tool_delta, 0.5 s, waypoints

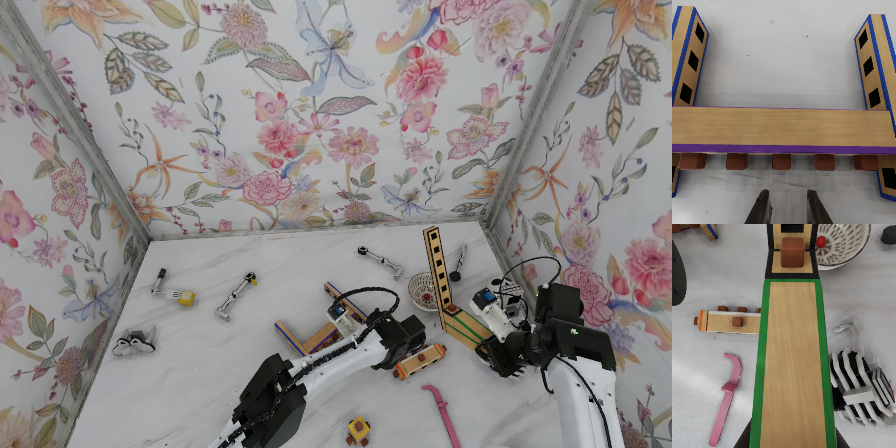R 290 693 317, -24 87 43, 88 1 48, 31. L 1 825 400, -45 72 53, 72 -5 69, 24. Camera 866, -2 72 70, 100 2 0

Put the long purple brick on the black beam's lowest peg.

R500500500500500500469 L500496505504503505499
